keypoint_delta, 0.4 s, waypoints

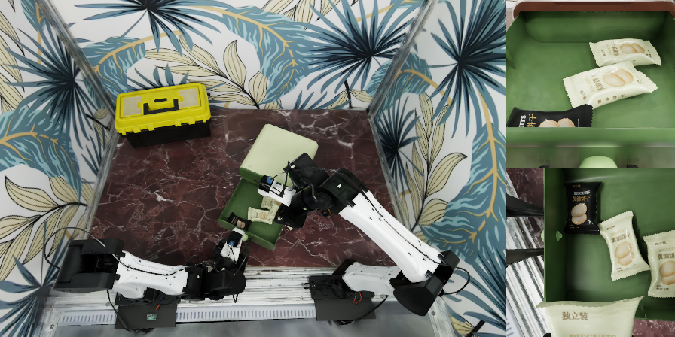R 84 727 279, -45 89 6, 42 16 89, 36. L -29 852 243, 40 35 85, 91 0 -43, 44. Camera 962, 1 86 51, 100 -1 0

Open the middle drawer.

R471547523523504464518514454 L494498486498501500507501497
